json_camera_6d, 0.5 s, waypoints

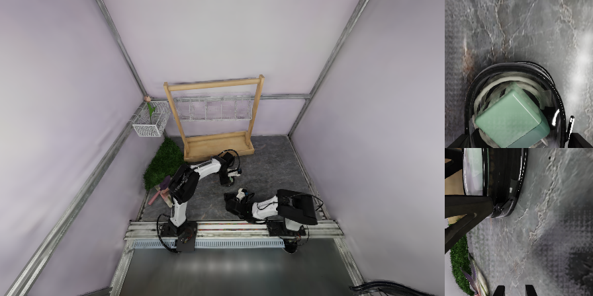R 24 310 836, -46 -20 87, 34 86 38, 15. L 30 219 904, 23 58 78, 14 78 -62, 71. Camera 884, -1 -63 -78
{"right": {"position": [0.024, 0.310, 0.836], "rotation": [0.820, -0.468, 0.329, 0.340, 0.862, 0.376], "gripper": 0.015}, "left": {"position": [0.030, 0.219, 0.904], "rotation": [0.964, -0.246, -0.097, 0.136, 0.776, -0.616], "gripper": 0.071}}

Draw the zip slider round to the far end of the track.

{"right": {"position": [0.034, 0.295, 0.843], "rotation": [0.893, -0.423, 0.155, 0.336, 0.854, 0.397], "gripper": 0.015}, "left": {"position": [0.034, 0.225, 0.904], "rotation": [0.972, -0.184, -0.145, 0.058, 0.787, -0.615], "gripper": 0.064}}
